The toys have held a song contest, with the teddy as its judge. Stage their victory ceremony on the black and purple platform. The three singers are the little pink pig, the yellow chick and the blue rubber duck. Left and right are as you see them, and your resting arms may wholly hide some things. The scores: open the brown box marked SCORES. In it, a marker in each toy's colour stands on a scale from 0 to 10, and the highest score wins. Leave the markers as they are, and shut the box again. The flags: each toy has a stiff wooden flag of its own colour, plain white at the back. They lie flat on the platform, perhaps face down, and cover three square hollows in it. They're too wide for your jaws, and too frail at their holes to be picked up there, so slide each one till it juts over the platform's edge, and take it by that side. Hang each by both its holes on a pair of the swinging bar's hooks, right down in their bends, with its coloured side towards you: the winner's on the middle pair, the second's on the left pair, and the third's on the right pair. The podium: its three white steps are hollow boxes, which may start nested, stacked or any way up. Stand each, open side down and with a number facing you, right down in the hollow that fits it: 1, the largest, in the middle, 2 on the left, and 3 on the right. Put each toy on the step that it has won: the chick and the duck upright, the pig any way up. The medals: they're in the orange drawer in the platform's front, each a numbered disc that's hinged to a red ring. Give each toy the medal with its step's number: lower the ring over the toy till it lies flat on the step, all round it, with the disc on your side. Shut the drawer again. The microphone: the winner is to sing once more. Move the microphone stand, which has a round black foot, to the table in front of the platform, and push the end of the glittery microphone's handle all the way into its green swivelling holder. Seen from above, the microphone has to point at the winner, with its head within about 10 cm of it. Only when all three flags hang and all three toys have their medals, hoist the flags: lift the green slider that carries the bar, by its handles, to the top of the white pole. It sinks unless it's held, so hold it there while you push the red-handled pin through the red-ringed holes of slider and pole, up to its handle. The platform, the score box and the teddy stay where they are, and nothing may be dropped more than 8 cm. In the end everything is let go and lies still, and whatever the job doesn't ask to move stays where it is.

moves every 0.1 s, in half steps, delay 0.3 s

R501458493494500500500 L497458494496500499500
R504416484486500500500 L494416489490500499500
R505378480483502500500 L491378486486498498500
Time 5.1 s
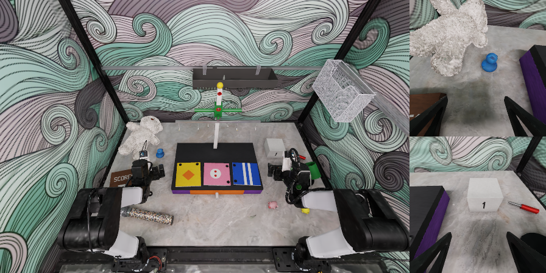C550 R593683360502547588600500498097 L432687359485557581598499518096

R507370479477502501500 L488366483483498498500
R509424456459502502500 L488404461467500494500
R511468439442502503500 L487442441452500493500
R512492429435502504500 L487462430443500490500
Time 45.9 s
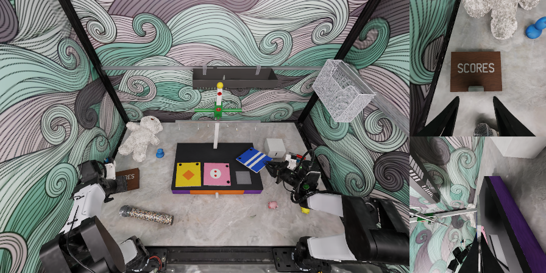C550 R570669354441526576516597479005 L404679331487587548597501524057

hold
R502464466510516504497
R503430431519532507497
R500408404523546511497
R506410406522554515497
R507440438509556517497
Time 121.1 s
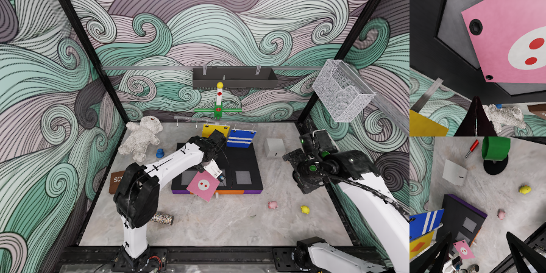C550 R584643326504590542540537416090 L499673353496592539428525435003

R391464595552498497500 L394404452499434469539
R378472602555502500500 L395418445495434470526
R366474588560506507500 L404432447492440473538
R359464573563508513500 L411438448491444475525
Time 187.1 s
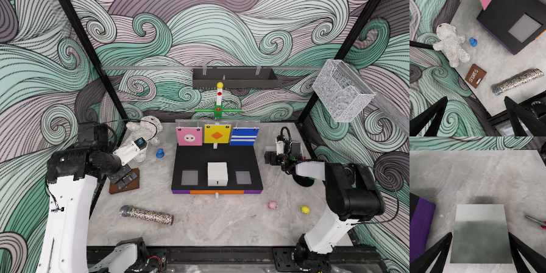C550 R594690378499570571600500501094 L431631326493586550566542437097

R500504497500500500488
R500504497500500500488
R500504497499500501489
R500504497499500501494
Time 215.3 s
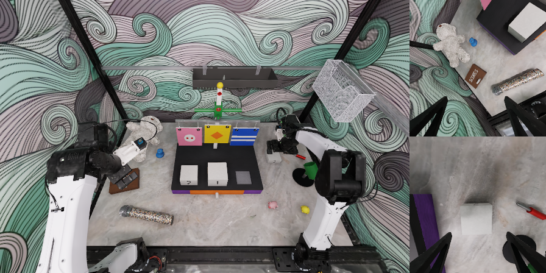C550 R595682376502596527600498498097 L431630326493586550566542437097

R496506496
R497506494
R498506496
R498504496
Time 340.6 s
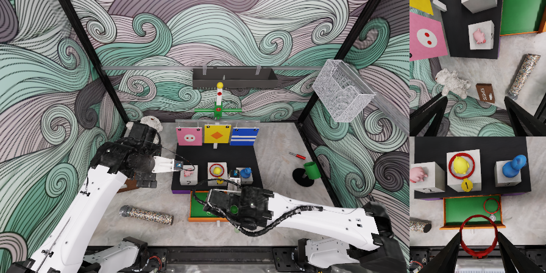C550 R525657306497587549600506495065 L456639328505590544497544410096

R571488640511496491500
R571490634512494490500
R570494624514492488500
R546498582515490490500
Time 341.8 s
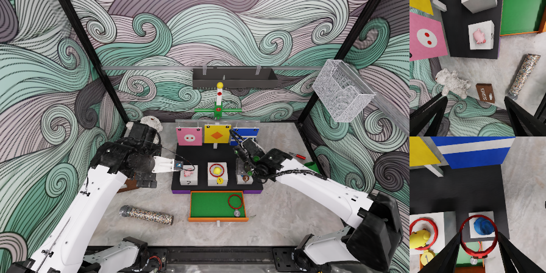C550 R545661342500586551600504493065 L456639328505590544497544410096

R524488504507504490500
R524488504507504490500
R526488502507506490500
R526488502505506491500
R526488502505506491500
R524488504505506491500
R523488502505504491500
R523488502505504491500
R523488502505504491500
R523488502505504491500
R523488502505504491500
R521490501507504493500
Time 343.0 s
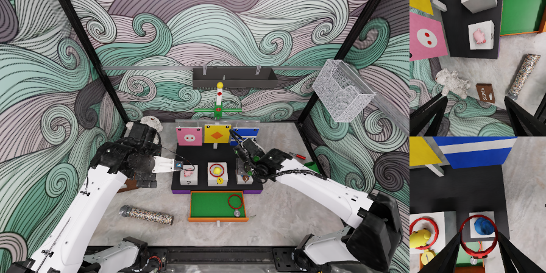C550 R545661342500586551600504494065 L456639328505590544497544410096

R520490500506504494500
R520490500506504494500
R517486502506504494500
R517486502506504494500
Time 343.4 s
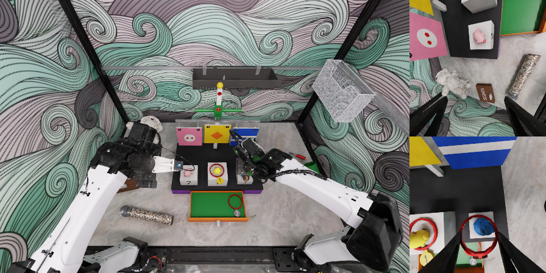C550 R545661342501586551600503494065 L456639328505590544497544410096

R517486502506504494500
R517486502506504494500
R516486501506504494500
R514486500504504496500
R511488500
R508488500
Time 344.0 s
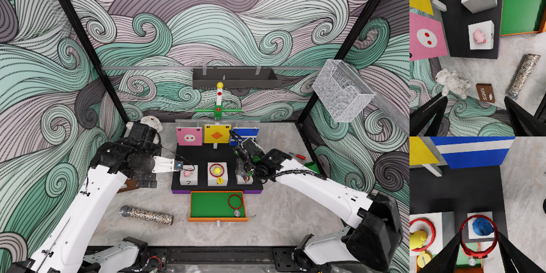C550 R546661342502586551600501493065 L456639328505590544497544410096

R507488498
R507488498
R507488498
R507488498
R507488498
R506488500
R504492501
R501496501
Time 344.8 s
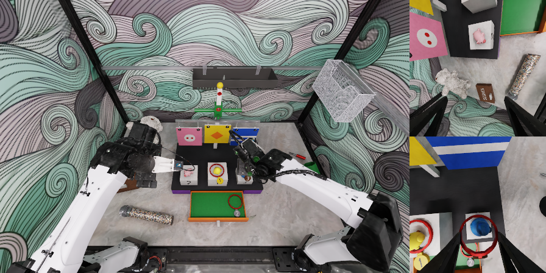C550 R547661342504585552600500493065 L456639328505590544497544410096

hold
R503508500
R504518498
R504528498
R504534498
R500534503
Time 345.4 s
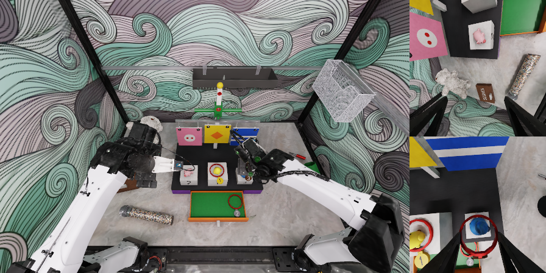C550 R547660341504585552600500492065 L456639328505590544497544410096

R500532506
R500530508504500504500
R499530510504500504500
R497520511504500504500
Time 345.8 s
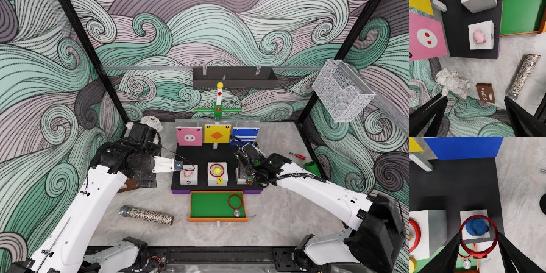C550 R549665340505586551600498492065 L456639328505590544497544410096

R493518510504500504500
R492520509
R492526506
R493522504
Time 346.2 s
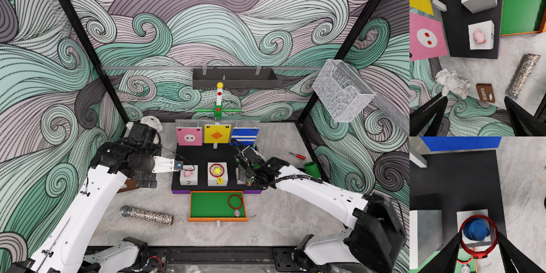C550 R549669340505586551600498492065 L456639328505590544497544410096

R493522504
R494526506
R497532503
R497530503
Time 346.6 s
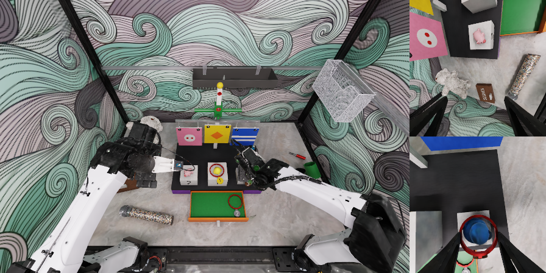C550 R549671340504585553600500492065 L456639328505590544497544410096

R496526504
R496522504
R496520504
R497520503
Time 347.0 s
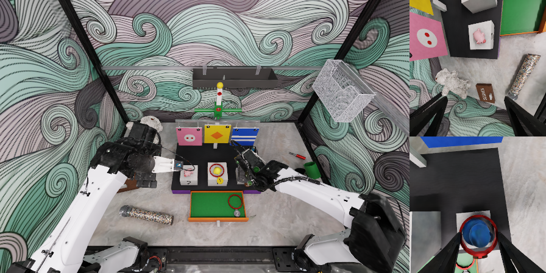C550 R549672340504584553600501492065 L456639328505590544497544410096

R499520501
R499520501
R497520500
R499520501
R499520501
R497520500
R499520501
R499520501
R499520501
R497520500
R499520501
R499516501
R499512501
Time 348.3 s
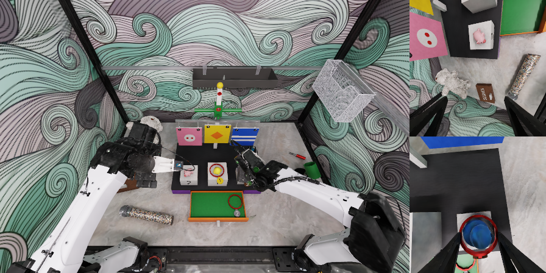C550 R548672341503584554600501492065 L456639328505590544497544410096

R499512501
R499512501
R497512500
R499512501
R497510500
R497508500
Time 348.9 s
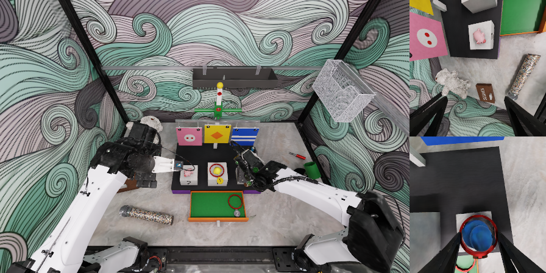C550 R548673341504584553600501492065 L456639328505590544497544410096

R497508500
R499508499
R500508500
R500508500
R497508500
R497506500
R499506501
R499506501
R497506500
R497506500500500500519
R497506500500500500519
R499506501500500500513
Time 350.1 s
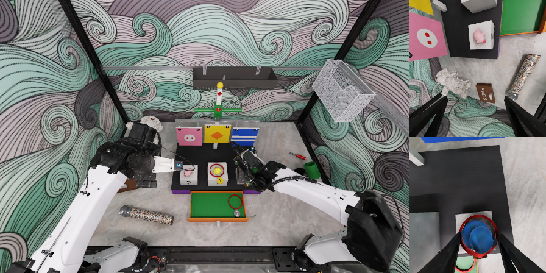C550 R548674341504585553600500492065 L456639328505590544497544410096

R500508500
R500508500
R499508499
R499506499
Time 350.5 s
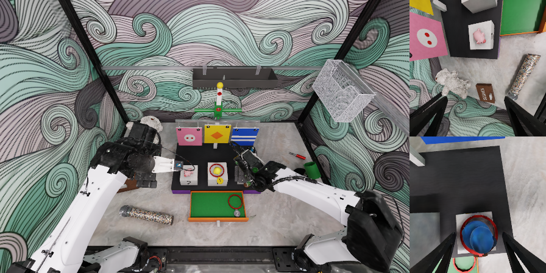C550 R548674341504584554600501492083 L456639328505590544497544410096

R499506499
R500506500
R500506500
R500506500
R499506499
R499506499
R499506499
R500506500
R500506500
R500506500
R499504499
R499504499
R499504499
R501482499 L539518474497492492500
R501460499 L579534449494486483500
R501438499 L601552420491478478500
R499418501 L595558411489466473500
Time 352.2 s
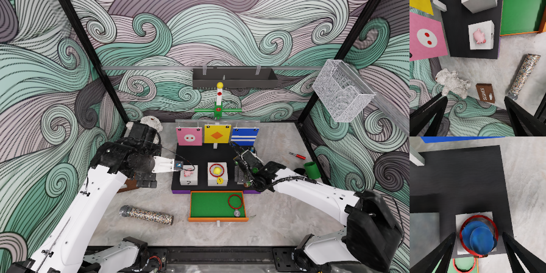C550 R548674341504584554600501492083 L457639328506590544497544410096

R506412497499502501500 L581560412489458473495
R517412488 L576560412491452472495
R549410472490510502508 L572558422489450471493
R581408458483518506508 L573556432491448469500
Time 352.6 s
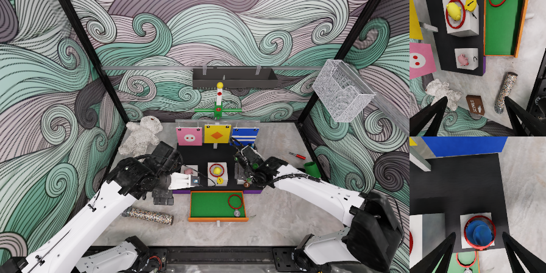C550 R548668342504585553600500492083 L474646314514591539501539408096

R596410451479522508511 L577554454489448468495
R592416444478520509507 L584552470491448466500
R562444449478514506500 L593552495491450466500
R538466454480508506500 L605556512491454469500
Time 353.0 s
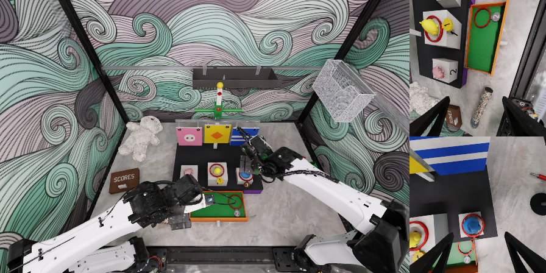C550 R555655341507586551599501486092 L486655298520592535518532407089

R518484464485502505500 L618558535492458468495
R508488474489500506500 L627558552494460466495
R502486483494500506500 L630564566492464465495
R498482487497500506500 L632566576492466462500
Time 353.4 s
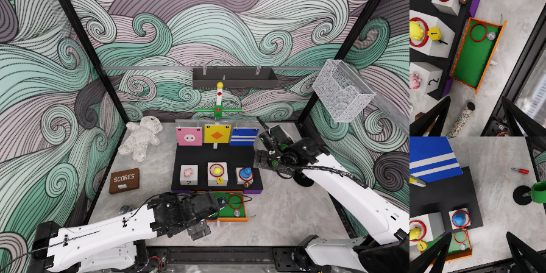C550 R565646336509589544597501478097 L500664295525591534540522411086

R498482490499500507500 L626566582492470462500
R497482492500500506500 L625562583495472459500
R497484492500500506500 L601544563499482466500
R497484492500500506500 L575530543501490473500
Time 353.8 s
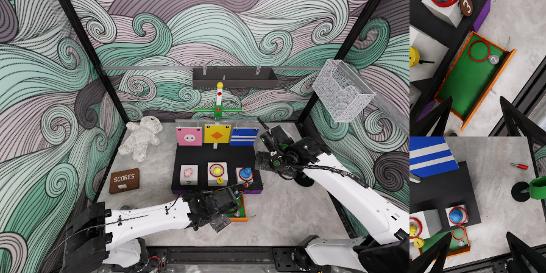C550 R566647335510591541597500477097 L515675302528590534555514418081

R498484493500500506500 L547508526502496480500
R498484493500500506500 L532496519502498486500
R497484492500500506500 L520496514503498491500
R497484492500500506500 L514500511
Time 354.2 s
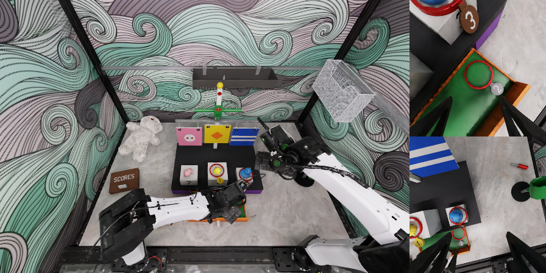C550 R566647335510591541597500477097 L529687311535587534565504424081

R498484493500500506500 L510502510
R498484493500500506500 L509502508
R497484492500500506500 L509504508
R497484492500500506500 L509504508
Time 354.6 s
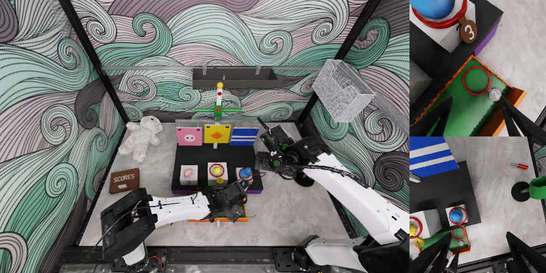C550 R566647335510591541597500477097 L531686312538585535565502424081

R498484493500500506500 L509502508
R498484493500500506500 L509504508
R497484492500500506500 L509504508
R498484493500500506500 L509504508
R498484493500500506500 L509504508
R497484492500500506500 L509504508
R498484493500500506500 L506504508
R498484493500500506500 L503502506
R497484492500500506500
R497484492500500506500
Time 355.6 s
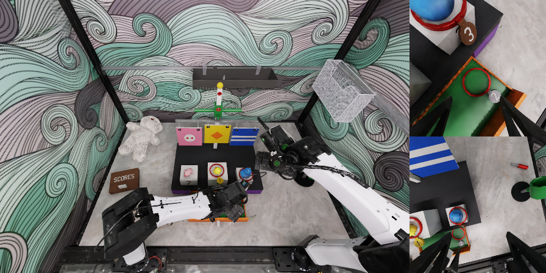C550 R566647335510591541597500477097 L532686313538585536565502424081

R498484493500500506500
R498484493500500506500 L503508503499500499495
R498484493500500506500 L507514507499500499495
R498484493500500506500 L509522508500500500490
R497484492500500506500 L510522510500500500490
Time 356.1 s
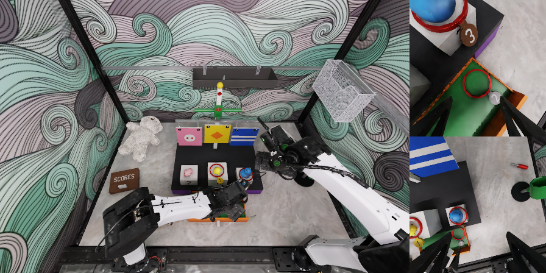C550 R566647335510591541597500477097 L532686313539585536566502425080

R498484493 L512520508500500500491
R500488494 L514518511
R498492496 L512510508
R500492497 L509510508
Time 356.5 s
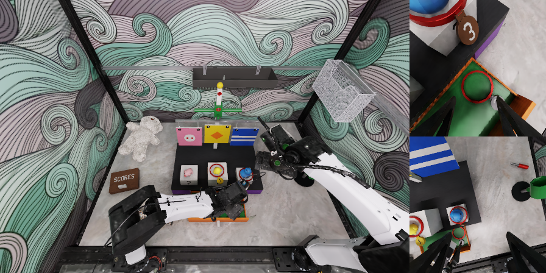C550 R566646334509591541597501478097 L533690314538585535566502425067

R500492497 L507510507
R500492497 L507512507
R500492497 L506510503500502500508
R500492497 L503504500500502500508
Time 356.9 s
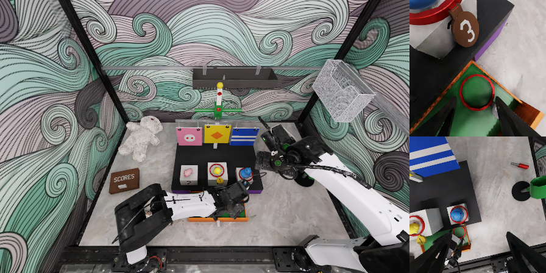C550 R566646334508591541597501478097 L534692316538585536566502425065

R500494497 L503500500500502500506
R500496497
hold
hold
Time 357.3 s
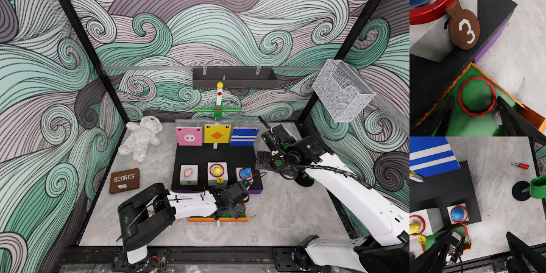C550 R566645334508591541597502478097 L535693316538585536566501425072

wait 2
L501506501
L503512503
L504514504
L504508504
L503502503
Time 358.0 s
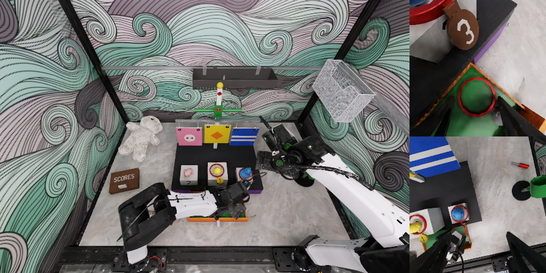C550 R566645334507591541597502477097 L535694316538585535566501425073

hold
hold
hold
hold
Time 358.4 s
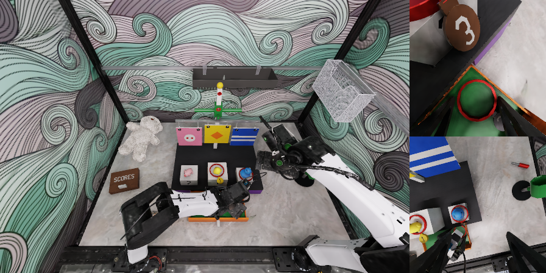C550 R566645334507591541597502477097 L536695317538585536567501425073

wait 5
L499502499500500500495
L499502499500500500495
L499502499500500500490
L499502499500500500490
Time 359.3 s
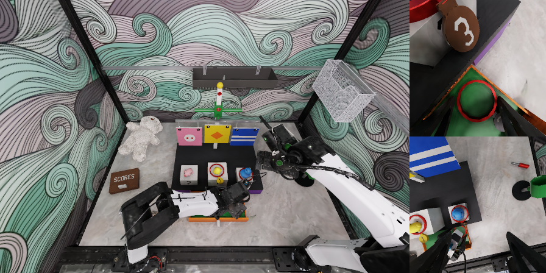C550 R566645334507591541597502477097 L536695317539585536566502425072

L499502499500500500490
L497502500500500500490
L497502500500500500495
L496502499500500500495
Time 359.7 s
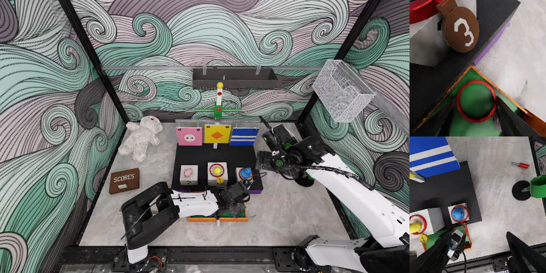C550 R566645334507591541597502477097 L536695317539585536566501425065

L497502497500500500495
L497504497500500500505
L497504497
L497504497
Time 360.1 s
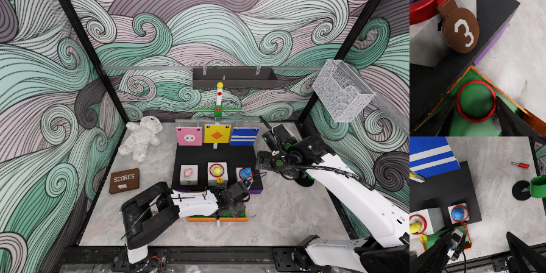C550 R566645334507591541597502477097 L536695317539585536566501425065

L494504497
L494504497
L496504496
L496504496
L496504496
L496504496
L494504497
L496504496
L494504497
L496490490
L495478479
L495454479
L491432480
L490406482
L493388487
L463376481
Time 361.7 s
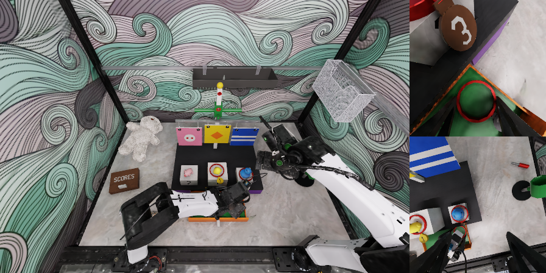C550 R566645334507591541597502477097 L536694316538586535566502424065

L429374471
L394380460
L374390455499496504500
L362418448496498510500
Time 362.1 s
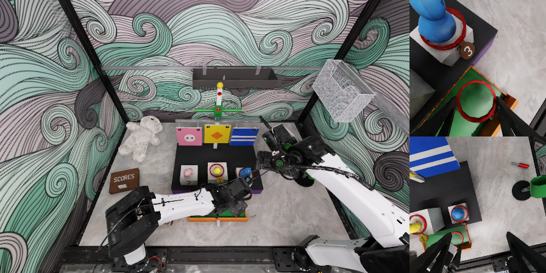C550 R566645334507591541597502477097 L534680314540584536565501424065

L356438448493498513500
L366458464492500514500
L376470476492500514500
L395486505492502514500
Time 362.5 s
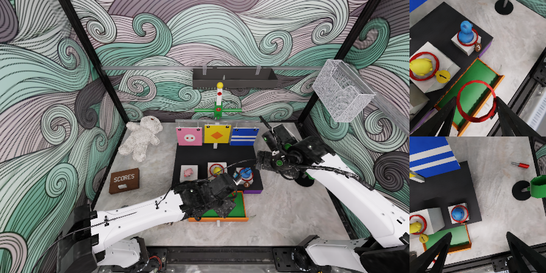C550 R566645334507591541597502477097 L519660308543582538566500425065

L410498525492506514500
L428504556492508512500
L442502575493512507500
L451500597497514503500
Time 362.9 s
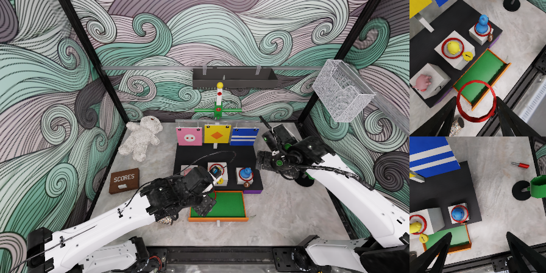C550 R566645334507591541597502477097 L502653309539584538569501428065

L457498611501516499500
L457498606506518494500
L460494600510518490500
L482496560510518490500
